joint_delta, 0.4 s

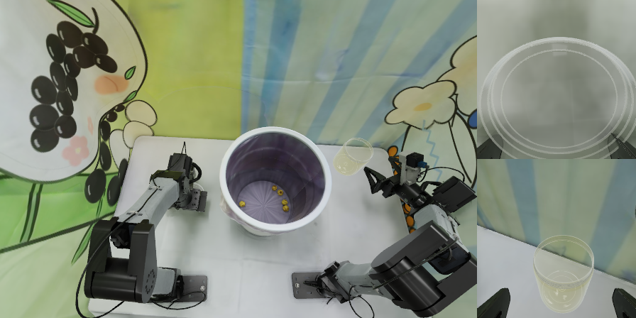R joints -54 90 48 -6 -68 -45, 323 -408 159, 90 34 -28, 35 -93 -1, 92. L joints -6 90 48 -44 0 0, 257 202 13, 6 -1 -100, -11 -99 0, 92. Camera 13 38 820, 46 -2 -89, -2 -100 0

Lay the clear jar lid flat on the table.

R500500500500500500501 L500457516444504500501
